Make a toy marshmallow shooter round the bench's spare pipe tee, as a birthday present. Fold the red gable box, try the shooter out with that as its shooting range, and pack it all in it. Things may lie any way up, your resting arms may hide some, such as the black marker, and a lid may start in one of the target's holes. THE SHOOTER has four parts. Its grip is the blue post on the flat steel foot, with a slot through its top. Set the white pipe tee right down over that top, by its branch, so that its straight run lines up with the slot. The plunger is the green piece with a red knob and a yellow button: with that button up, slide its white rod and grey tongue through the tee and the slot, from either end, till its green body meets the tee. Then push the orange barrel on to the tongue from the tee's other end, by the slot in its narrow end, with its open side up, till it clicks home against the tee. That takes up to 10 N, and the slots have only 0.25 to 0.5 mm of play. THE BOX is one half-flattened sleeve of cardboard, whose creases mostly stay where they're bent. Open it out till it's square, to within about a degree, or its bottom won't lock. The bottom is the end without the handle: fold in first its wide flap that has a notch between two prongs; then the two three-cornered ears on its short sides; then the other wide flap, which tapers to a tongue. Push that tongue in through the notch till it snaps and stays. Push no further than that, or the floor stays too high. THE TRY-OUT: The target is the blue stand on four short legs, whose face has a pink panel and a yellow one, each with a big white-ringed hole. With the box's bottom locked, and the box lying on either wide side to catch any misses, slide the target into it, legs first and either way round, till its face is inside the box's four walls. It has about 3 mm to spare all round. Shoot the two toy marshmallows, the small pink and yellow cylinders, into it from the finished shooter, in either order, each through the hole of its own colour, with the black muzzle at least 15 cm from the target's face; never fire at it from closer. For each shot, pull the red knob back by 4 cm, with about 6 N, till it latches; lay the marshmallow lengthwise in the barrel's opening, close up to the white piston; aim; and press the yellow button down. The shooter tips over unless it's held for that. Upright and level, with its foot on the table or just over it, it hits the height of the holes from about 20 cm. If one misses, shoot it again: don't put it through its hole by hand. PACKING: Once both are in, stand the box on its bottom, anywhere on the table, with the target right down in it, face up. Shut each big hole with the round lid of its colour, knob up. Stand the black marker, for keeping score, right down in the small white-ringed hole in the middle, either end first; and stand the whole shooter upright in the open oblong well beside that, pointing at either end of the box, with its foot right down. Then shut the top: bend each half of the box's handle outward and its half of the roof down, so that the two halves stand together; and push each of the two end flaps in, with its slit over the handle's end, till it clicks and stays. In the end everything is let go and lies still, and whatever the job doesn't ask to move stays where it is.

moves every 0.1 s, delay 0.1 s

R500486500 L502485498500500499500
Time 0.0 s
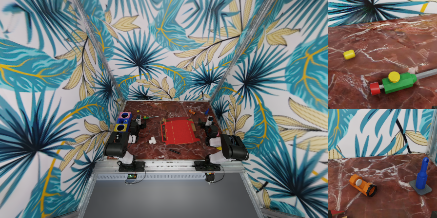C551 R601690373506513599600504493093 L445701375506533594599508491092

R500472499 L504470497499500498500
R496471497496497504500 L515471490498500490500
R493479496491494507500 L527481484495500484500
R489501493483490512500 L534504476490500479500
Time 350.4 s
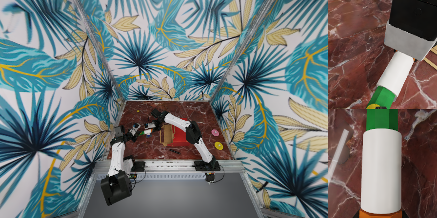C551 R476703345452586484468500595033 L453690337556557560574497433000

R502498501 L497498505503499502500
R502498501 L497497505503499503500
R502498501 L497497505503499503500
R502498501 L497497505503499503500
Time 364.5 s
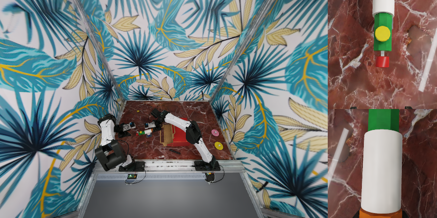C551 R476703345453587484469501595033 L433685332544588516532502405044

L504494499500500496500
L504494499500500496500
L504494499500500496500
L504494499500500496500
L509506502500501494500
L514518505501502491500
L520528507501502491500
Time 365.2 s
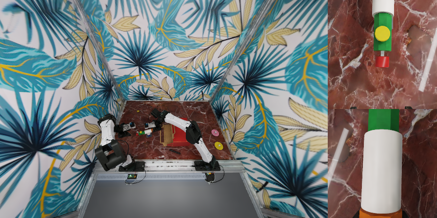C551 R476703345453587484469501595033 L433686332545588516531501405044

L522530508502502492500
L519522511503501494500
L515516512504499495500
L513514511503498495500
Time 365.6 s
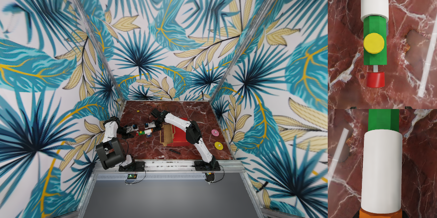C551 R476703345453587484469501595033 L438695333549586514528499404044

L513513508502498495500
L513510507501498495500
L512508506501498495500
L511507505500499495500
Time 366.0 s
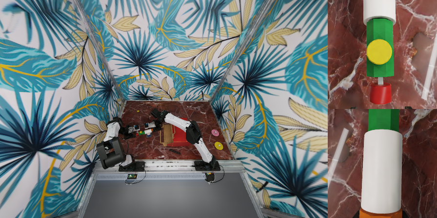C551 R476703345453587484469501595033 L440699335549586515528501404044

L511507503500499495500
L512507503500499495500
L512507501500499495500
L510504501500498495500
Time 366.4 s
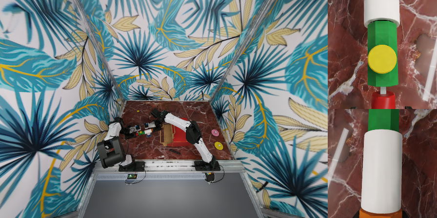C551 R476703345453587484469501595033 L441702335549586516528501404044

L508501501500498495500
L508500501500499495500
L508499501500499495500
L508499500500499495500
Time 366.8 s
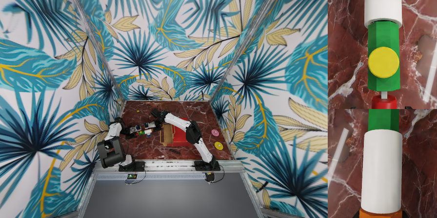C551 R476703345453587484469501595033 L441703336549586516529502404044

L508499500499499495500
L508499500499500495500
L508499499499500495500
L508499500500500495500
L508499500500500495500
L508499499500500495500
L508499500500500495500
L508499500500500495500
L508499499500500495500
L508499499500500495500
L508499499500500495500
L508499500500500495500
L508499500500500495500
L507499499499500496500
L506500499499500496500
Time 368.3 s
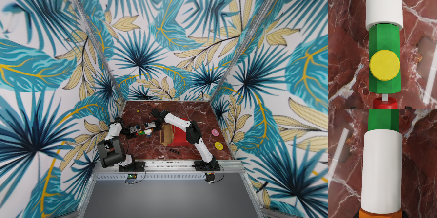C551 R476703345453587484469501595033 L442703336550585517529502404044

L506500499499499497500
L506500499499499497500
L505500499499499497500
L505500499499500497500
L505500499500500497500
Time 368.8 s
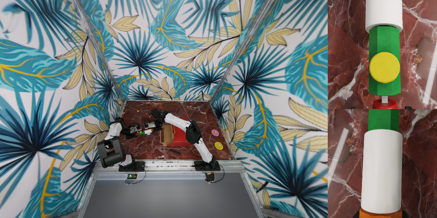C551 R476703345453587484469501595033 L442703336550585516529501404044

L505500499500500497500
L505500499500500497500
L505500499500500497500
L505500499500500497500
L504499499
L503499500
hold
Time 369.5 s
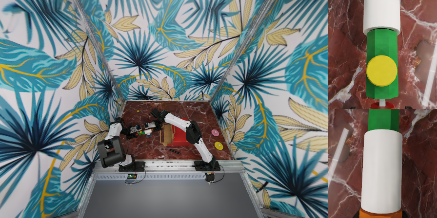C551 R476703345453587484469501595033 L443703336552584516529501404044

hold
L501500500499500499460
L500500500499500499460
L500500500499500500478
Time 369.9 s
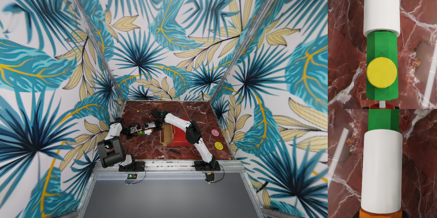C551 R476703346453587484469501595033 L443703336552584516529501404021

L500500500500500500482
L500500500500500500482
L500500500500500500482
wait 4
R501501500 L496500499
R502501500 L492500498
R503502500500500499490 L488501497499500501490
R504502501 L485501496
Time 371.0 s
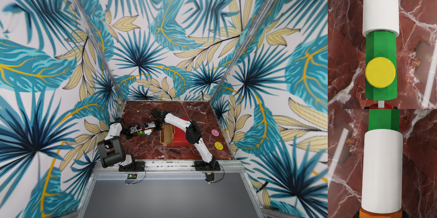C551 R476703345453587484469500595033 L443703336553584516529501404019

R506502501500501498490 L483501495
R506503502 L481501495499500503490
R507503502500501497490 L481501495499500503490
R508504502500501497490 L480502495498500504490
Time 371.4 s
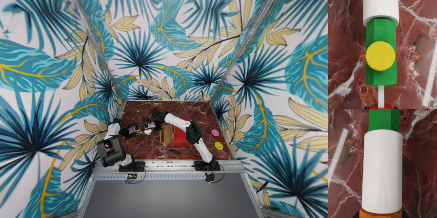C551 R476703345453587484469500595033 L440703335553583517529501404019

R508504502500501497490 L483502496498500504490
R509504503500502497490 L483502496498500504490
R509504503500502496490 L482502496498500505490
R510504503500502496490 L481502496498500505490
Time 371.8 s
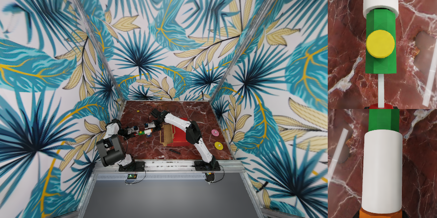C551 R476703345453587485469500595033 L438703334553583517529501404019

R510504504500502496490 L480502496498500505490
R511504505500502496490 L478503496498500506490
R512505505500502496490 L478503496498500506490
R511505504500502496490 L481503497498500506490
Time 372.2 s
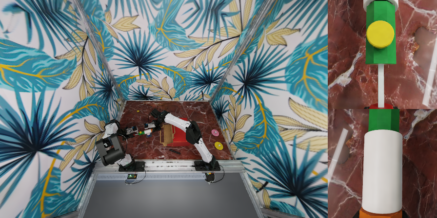C551 R476703345453587485469500595033 L436703333554583517529501404019

R511505504500502496490 L483503497498500506490
R511505504500502496490 L484503498498500506490
R511505504500502496490 L484503498498500506490
R511505503500502496490 L484503498498500507490
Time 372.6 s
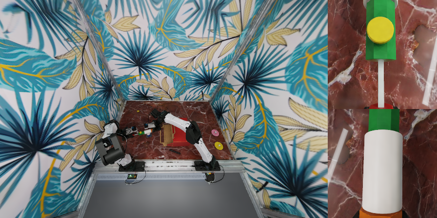C551 R476703345453587485469500595033 L435703333554583517529501404019

R511505503500501496490 L485503498498499507490
R511505503500501496490 L484503498498499507490
R511505503500501496490 L485503498498499506490
R510504503500501496490 L485503498498499507490
R510505503500501496490 L485503498498499507490
R511505503500501496490 L485503498498499507490
R511505503500501496490 L485503498498499507490
R511505503500501496490 L484503498498499507490
R511505503500501496490 L485502499498499506490
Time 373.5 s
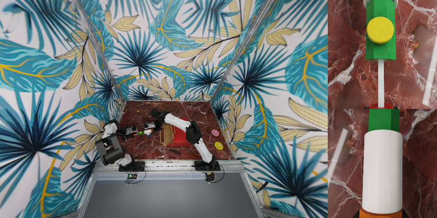C551 R476703345453587485469500595033 L435703333554583517529501404019

R511504503500501496490 L487502499498500506490
R510504503500501496490 L489503500499500505490
R510504503499501496490 L489503500499500505490
R510504503499501496490 L489503500499500505490
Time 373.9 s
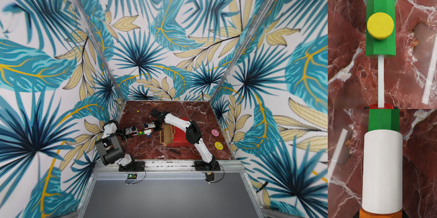C551 R476703345453587485469499595033 L434703333553583517529501404019

R510504503499501496490 L489503500499499505490
R510504503500501495490 L489503500499500505490
R510504503500501496490 L489503500499500505490
R510504502499501496490 L489503500499500505490
R510504502499501496490 L490503500499500505490
R510504502499501496490 L490503500499500505490
R510504502499501496490 L490503500499500505490
R510504502499501496490 L490503500499500505490
R510504502499501496490 L490503501499500505490
R509504502499501496490 L491503501499500505490
R509503502499501496490 L491503501499500505490
R509504502499501496490 L491503501499500505490
R508503502499501496490 L491503501499500505490
R508503502500501496490 L491503501499500505490
R507503502500501496490 L491503501499500505490
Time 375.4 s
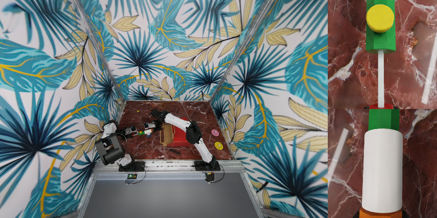C551 R476703345453587484469500595033 L434703333553583516529500404020

R506503502500501497490 L491503501500500505490
R506503501500501497490 L491503501500500505490
R506503501500501497490 L491503501500500505490
R506503501500501497490 L491503501500500505490
R506504501500501497490 L491503501500500505490
R506504501500501497490 L491503502500500505490
R506503501500501497490 L492503502500500505490
R506503501500501497490 L492503501500500505490
R504503500 L497502502500500503490
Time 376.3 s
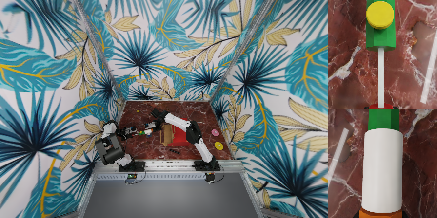C551 R477703345453587484469500595033 L434702332553583516529499404020

R502502500500501498490 L501501502
R502502500 L501501503
R500501499 L504501503500500501490
R499501499500500499490 L505500503
R498500499 L507500503501500500490
R498500498 L507500503
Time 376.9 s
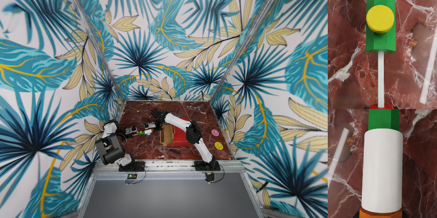C551 R477703345453587484469501595033 L435702333553583515529499404020

R495499498500499501490 L506500502
R491498497 L505500502
R491498497 L505499502
R491498497 L505500502
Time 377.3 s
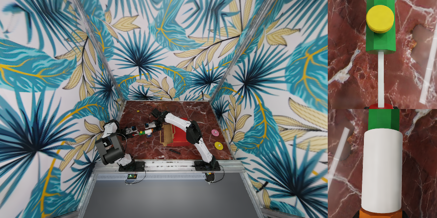C551 R477703345454587484469501595033 L435702333554583515529498404020

R491498497 L504500501
R490499497 L504499501
R490499497 L504500501
R490499497 L504500501
R490498497 L504499502
R490498497 L504499502
R490498497501499503490 L504499502
R490499497501499503490 L504500502
